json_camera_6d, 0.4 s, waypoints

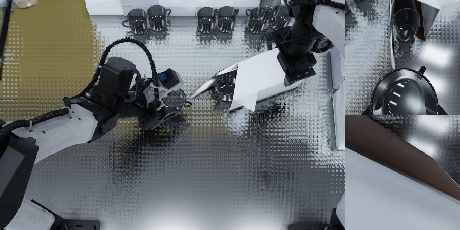R 265 -117 870, -5 37 93, 33 88 -34, 86. L -3 -29 848, 75 -6 66, 39 85 -37, 51. Camera 852, -4 -34 -94
{"right": {"position": [0.265, -0.117, 0.870], "rotation": [0.942, -0.292, 0.165, 0.332, 0.881, -0.338], "gripper": 0.086}, "left": {"position": [-0.003, -0.029, 0.848], "rotation": [0.534, -0.529, -0.660, 0.387, 0.846, -0.366], "gripper": 0.051}}

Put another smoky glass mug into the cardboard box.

{"right": {"position": [0.266, -0.117, 0.870], "rotation": [0.942, -0.291, 0.168, 0.332, 0.881, -0.337], "gripper": 0.081}, "left": {"position": [0.029, -0.039, 0.855], "rotation": [0.533, -0.457, -0.712, 0.299, 0.889, -0.346], "gripper": 0.045}}
